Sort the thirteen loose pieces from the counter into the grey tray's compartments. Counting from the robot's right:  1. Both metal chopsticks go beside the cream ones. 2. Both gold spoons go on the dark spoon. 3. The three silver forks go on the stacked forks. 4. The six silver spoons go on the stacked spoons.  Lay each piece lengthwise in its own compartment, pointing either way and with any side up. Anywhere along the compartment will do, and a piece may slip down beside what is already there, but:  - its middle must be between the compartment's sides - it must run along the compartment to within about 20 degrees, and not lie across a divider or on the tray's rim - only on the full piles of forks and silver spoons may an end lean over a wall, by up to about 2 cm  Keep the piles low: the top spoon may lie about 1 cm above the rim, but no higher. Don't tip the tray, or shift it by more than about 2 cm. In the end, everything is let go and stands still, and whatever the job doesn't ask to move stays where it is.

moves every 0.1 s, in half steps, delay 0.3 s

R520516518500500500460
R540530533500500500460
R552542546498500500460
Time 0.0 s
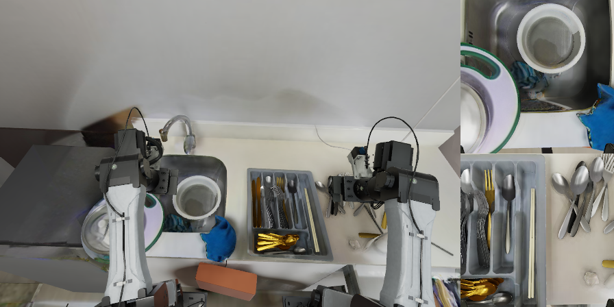C551 R587650337503589545600499496092 L451651339502590543600499497092

R552546546496500502477
R550542544497502504489
R552540542499504504500
R555540542499504504500
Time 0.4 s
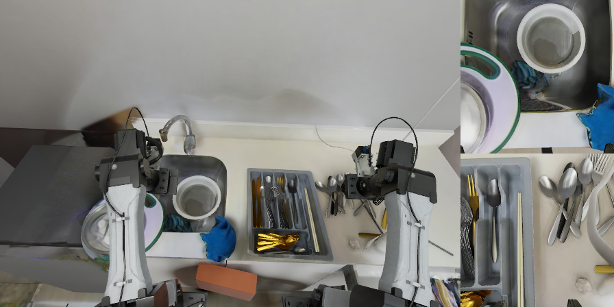C551 R596656343506590543600498492031 L451651339502590543600499497092

R557540539497504504500
R559540537497506504500
R561532539500506504500
R565522538502506502500
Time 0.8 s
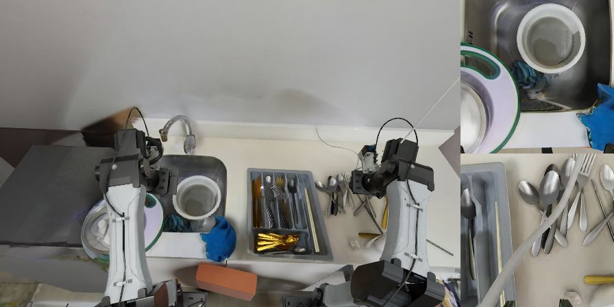C551 R607664349507592539599499485031 L451651339502590543600499497092

R569516540504506501500
R571514540506506501500
R573514537506506499500
R573514537504506500500
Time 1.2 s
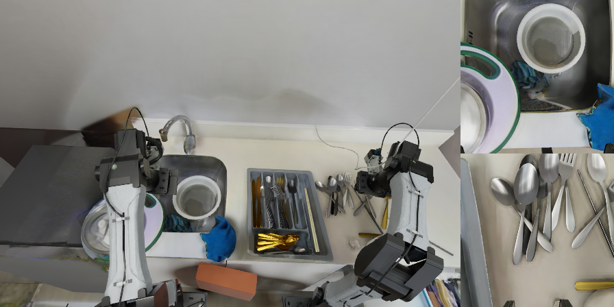C551 R618674353507594533598500479031 L451651339502590543600499497092

R577514535504506500500
R578516531504508500500
R580516526504508500500
R582514524504508498500
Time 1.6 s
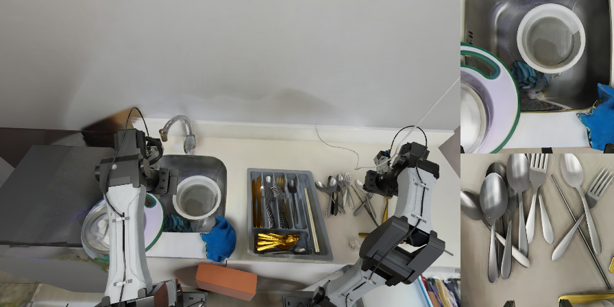C551 R631680357508595530596501472031 L451651339502590543600499497092

R583516522504508498500
R583518518502508498500
R584520514500508498500
R582524510500508498500
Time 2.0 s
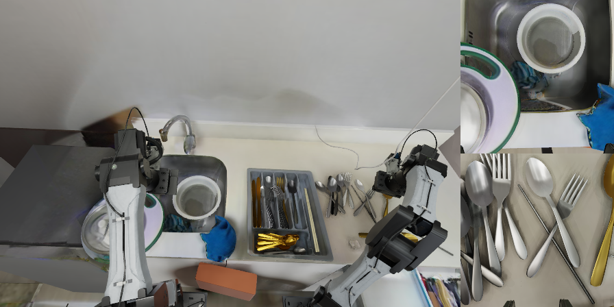C551 R642685358509596528594501466031 L451651339502590543600499497092

R583524506500508498500
R579532504498508498500
R575538505498508498500
R567542504498508496500
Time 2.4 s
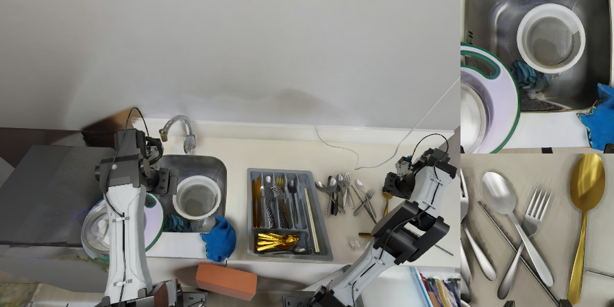C551 R657693360509596525591502459031 L451651339502590543600499497092

R547528504500506496500
R533524508
R526518513503502496500
R522522515
